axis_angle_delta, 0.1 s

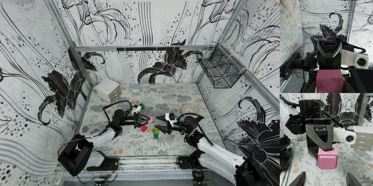R 189 -55 242, 26 97 -3, 97 -26 -3, 59. L 202 3 242, 1 -100 -2, 5 -2 100, 31. Camera -119 54 906, 64 0 -77, -2 -100 -1

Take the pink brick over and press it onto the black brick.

right position: 0.0 0.2 0.7; rotation: 0.53 -0.81 0.25 1.9; gripper: 6.0
left position: 0.0 -0.2 0.7; rotation: -0.35 -0.94 0.00 1.7; gripper: 0.0
